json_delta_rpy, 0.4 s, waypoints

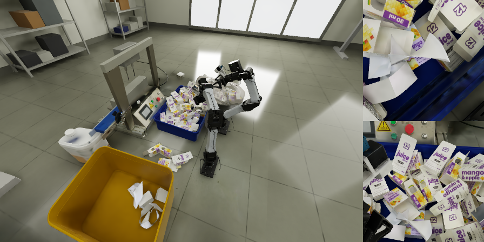R 143 -224 440, 85 -2 -53, 2 -100 7, 95. L 223 -140 285, 26 -43 -87, -58 -79 22, 66. Camera -44 810 1017, 30 -65 -70, -91 -42 0

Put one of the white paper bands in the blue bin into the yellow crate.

{"right": {"position": {"x": 0.1, "y": 0.0, "z": 0.1}}, "left": {"position": {"x": 13.9, "y": -12.2, "z": -28.9}, "rotation": {"roll": 9.6, "pitch": -5.5, "yaw": -22.3}}}
